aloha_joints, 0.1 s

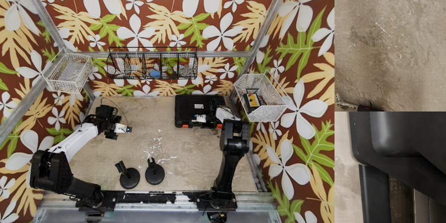R joints -6 120 86 -41 -19 -90, 450 -295 45, 26 29 -92, 97 -10 24, 49. L joints -10 87 62 -37 0 89, 366 246 130, 46 -8 -89, -87 15 -46, 89. Camera -101 -70 889, 62 2 -79, 1 -100 -2
[-0.169, 1.522, 1.089, -0.641, -0.004, 1.560, 0.99, -0.106, 2.090, 1.504, -0.723, -0.335, -1.566, 0.54]

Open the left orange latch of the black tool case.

[-0.169, 1.522, 1.089, -0.641, -0.004, 1.560, 1.00, -0.106, 2.106, 1.476, -0.678, -0.334, -1.566, 0.55]
